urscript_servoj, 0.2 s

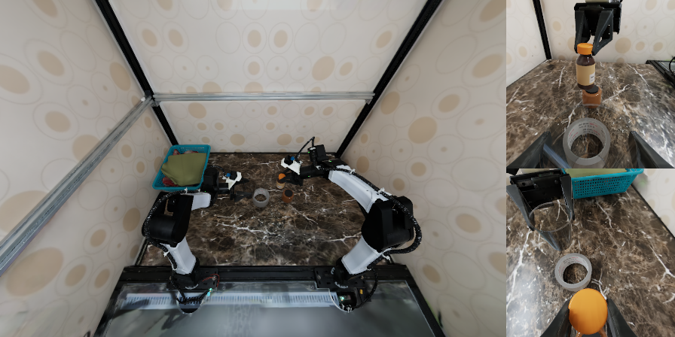R joints 13 100 82 -38 -46 -50, 387 -91 202, 21 79 -58, 97 -24 3, 32. L joints -9 105 47 35 71 21, 355 83 160, 13 -98 -12, -99 -13 0, 73. Camera -59 62 798, 64 -1 -77, -1 -100 1
servoj([0.2260, 1.7529, 1.4278, -0.6621, -0.7987, -0.8659]) # right
rq_move(167) # right
servoj([-0.1618, 1.8260, 0.8260, 0.6053, 1.2468, 0.3709]) # left
rq_move(55) # left

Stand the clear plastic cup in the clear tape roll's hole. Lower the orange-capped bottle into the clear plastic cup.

servoj([0.2444, 1.7812, 1.4748, -0.7728, -0.8808, -0.9437]) # right
rq_move(172) # right
servoj([-0.1658, 1.8640, 0.8623, 0.5960, 1.2511, 0.3670]) # left
rq_move(61) # left
